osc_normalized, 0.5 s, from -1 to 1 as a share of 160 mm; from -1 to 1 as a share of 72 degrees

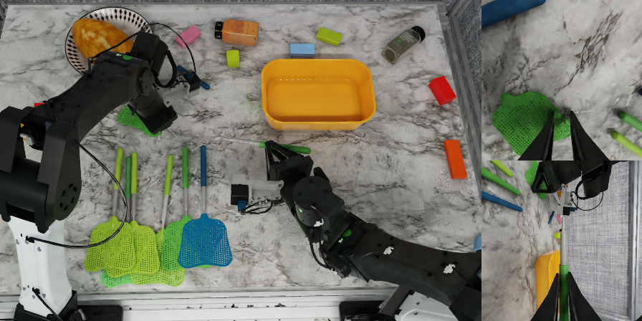R 301 -76 140, 88 39 -28, 32 -4 95, 12. L 425 149 16, 11 -14 -98, -82 -57 -1, 21. Camera 6 -4 850, 36 -2 -93, -2 -100 2

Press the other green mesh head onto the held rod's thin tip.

[0.000, 0.000, 0.000, 0.000, 0.000, 0.000, 1.00, 0.032, 0.029, 0.116, 0.000, 0.000, 0.003, 1.00]
